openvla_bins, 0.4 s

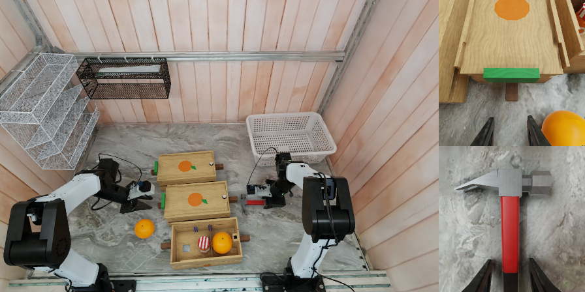R 185 226 937, -31 61 73, -1 -77 64, 41. L -261 211 864, 71 40 58, 9 77 -64, 33. Camera 882, 0 -63 -77

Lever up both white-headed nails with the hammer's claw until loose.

137 112 108 128 128 128 115 128 128 128 128 128 128 93
